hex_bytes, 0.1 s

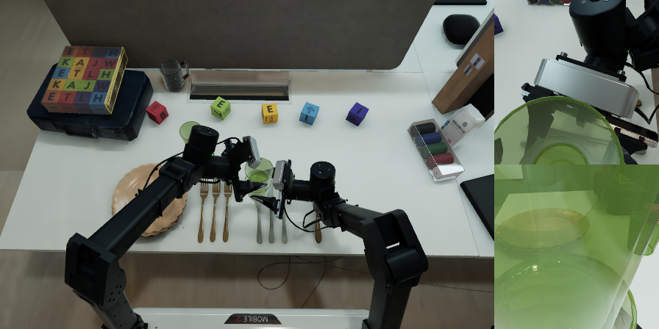R 24 846 387, -97 15 20, 20 0 98, 67. L 26 757 384, 86 49 16, 19 -1 -98, 70. Camera 958, -1 88 47, 100 1 0

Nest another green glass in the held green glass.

800800800800800800B2E7957FB83D800800800AC8
